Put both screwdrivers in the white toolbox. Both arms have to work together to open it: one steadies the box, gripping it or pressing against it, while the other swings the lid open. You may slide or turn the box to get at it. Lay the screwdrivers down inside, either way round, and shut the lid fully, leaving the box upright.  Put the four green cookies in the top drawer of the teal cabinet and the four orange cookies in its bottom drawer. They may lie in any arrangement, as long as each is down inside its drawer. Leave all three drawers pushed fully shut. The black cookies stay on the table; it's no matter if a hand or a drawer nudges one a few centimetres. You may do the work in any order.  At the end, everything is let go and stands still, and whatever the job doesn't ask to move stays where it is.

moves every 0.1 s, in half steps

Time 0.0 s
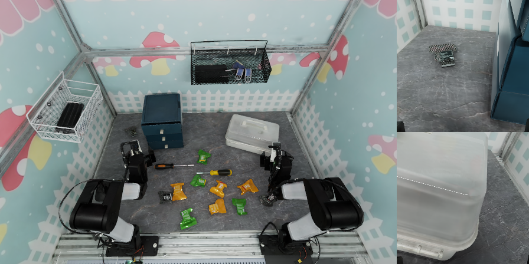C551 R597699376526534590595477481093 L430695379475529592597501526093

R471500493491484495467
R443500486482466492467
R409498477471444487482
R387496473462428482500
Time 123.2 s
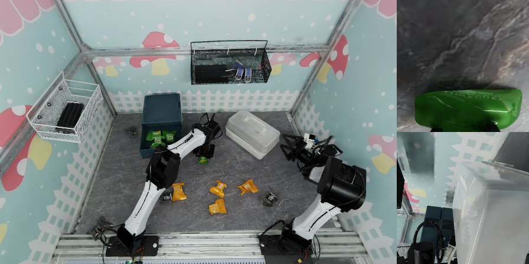C551 R604685385443509581521598503090 L510718382502599512598501480031

L495384496510498495490
L490356497518496491490
L481352494523494488490
L478346497528492486490
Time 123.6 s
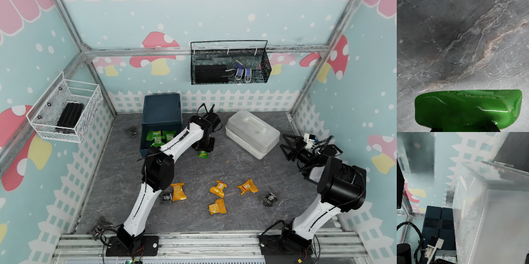C551 R604685385443509581521598503090 L509700382506598519598497481031

L477344501533490483490
L472346502533488481490
L467340506536486480490
L459330510538482478490
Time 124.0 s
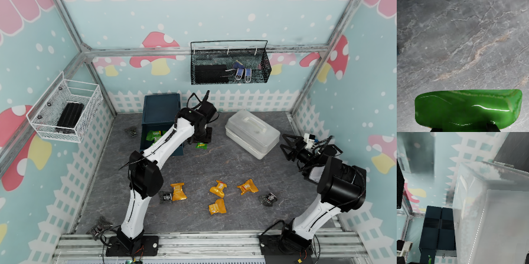C551 R604685385443509581521598503090 L506677382514593534598490485031

L438336512537480482490
L422340513534478486490
L395374513525478493490
L377406510515476498490
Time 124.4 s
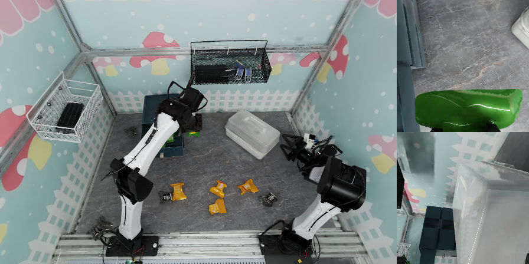C551 R604685385443509581521598503090 L494657384516586548599485494031

L362452505503478505490
L359480502494480511490
L385516497489486513490
L416544493486494512490
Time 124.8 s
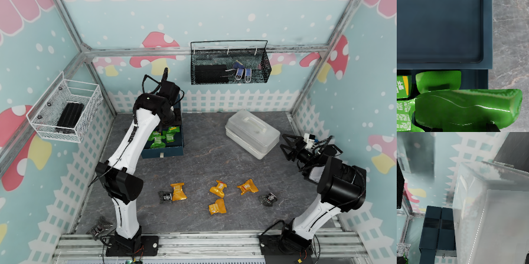C551 R604685385443509581521598503090 L473656386505589546599489509031

L455566490484500510490
L483570495487504508490
L499564502492506504490
L503558509497506501490
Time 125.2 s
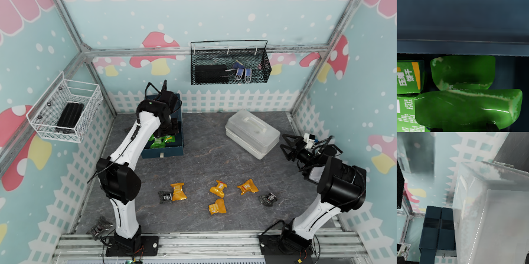C551 R604685385443509581521598503090 L468670383500594533599497511031

L505534512502506501490
L504510514507506498490
L505492516509504497490
L505492512509504497490
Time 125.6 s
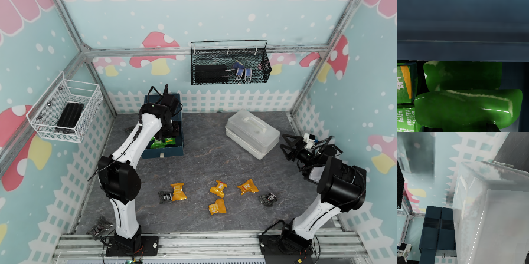C551 R604685385443509581521598503090 L469674384499595533599497510031

L503492509507504498490
L502492507507504498490
L502490507505504497490
L501490504
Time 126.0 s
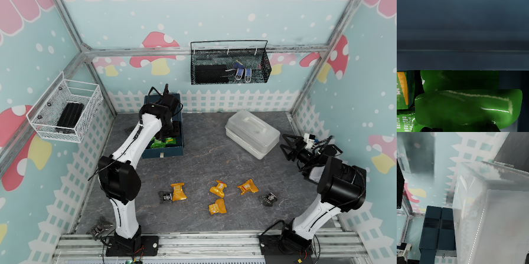C551 R604685385443509581521598503090 L469674385500594534600497509031

L500492500
L500492500
L501492498
L501496498
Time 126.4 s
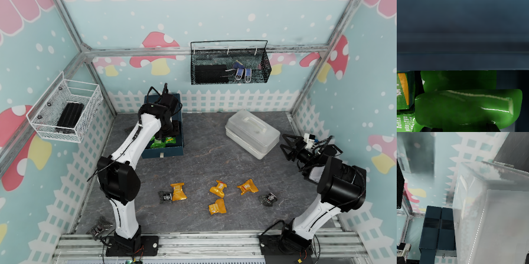C551 R604685385443509581521598503090 L469673385501594535600496508030

hold
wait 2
L498500499500500500522
L498500499500500500522
L498500499500500500520
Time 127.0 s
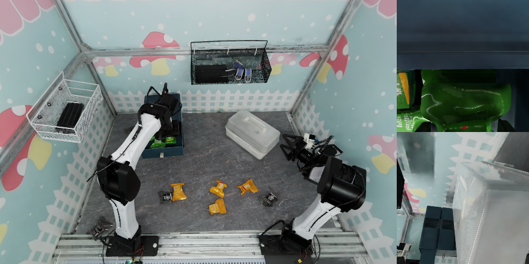C551 R604685385443509581521598503090 L469673385501594535600496508051

hold
hold
hold
L500468494
L501432490502500501500
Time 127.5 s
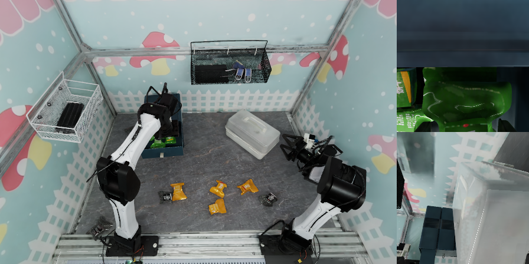C551 R604685385443509581521598503090 L469671384502593536600495508051

L500400485509500499500
L499398483513500500500
L495436463511498504500
L489454448515498507500
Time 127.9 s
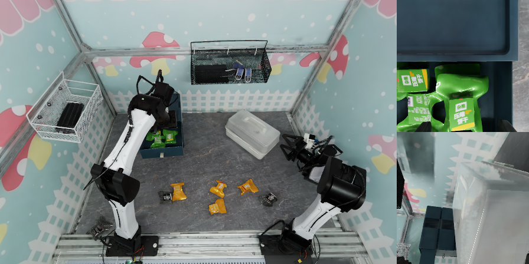C551 R604685385443509581521598503090 L468655383504590544599492507051

L488460425526496510500
L488456419541496511500
L486458418553492510500
L484458424564490510500
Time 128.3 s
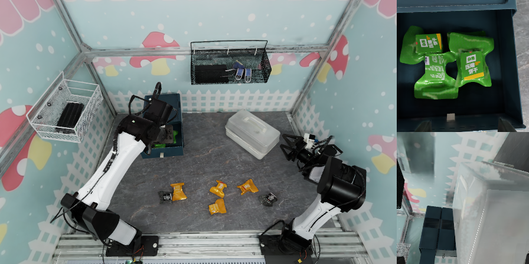C551 R604685385443509581521598503090 L466651364501582558600497503051

L485482441565488508500
L487506456563486507500
L490536480555484505500
L494556494547484502500
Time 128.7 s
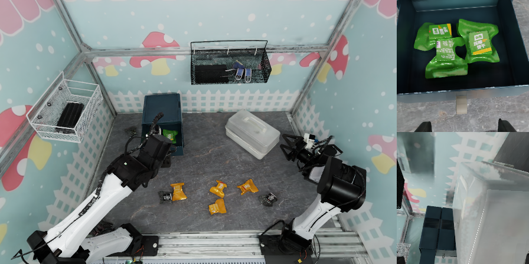C551 R604685385443509581521598503090 L464658351497565576600502502051

L497566510540484500500
L502568515537486497500
L504558520533488494500
L506552521530490493500
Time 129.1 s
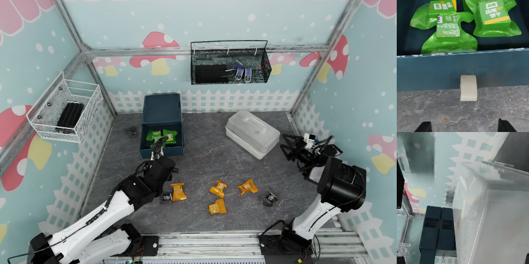C551 R604685385443509581521598503090 L462673349493557582600505505051

L508516521524492491500
L510490520519494491500
L511474518517494493500
L507480513511496497500
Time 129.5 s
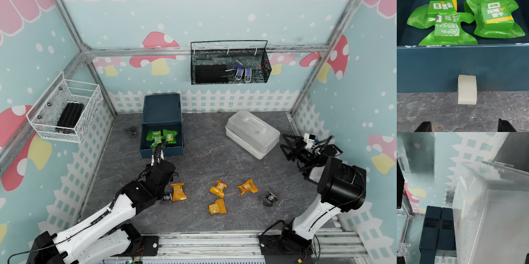C551 R604685385443509581521598503090 L463676351493551586600501507051

L504486508509496499500
L503492505506496500500
L503494505
hold
